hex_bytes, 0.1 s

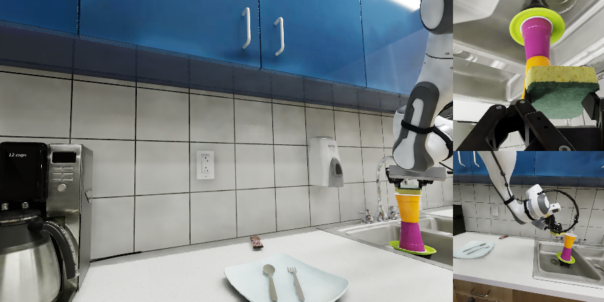R 681 83 845, 37 75 55, -83 -1 56, 57. Camera 417, 0 -8 100, 100 2 0

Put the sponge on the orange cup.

7E67F3811800800800CDF
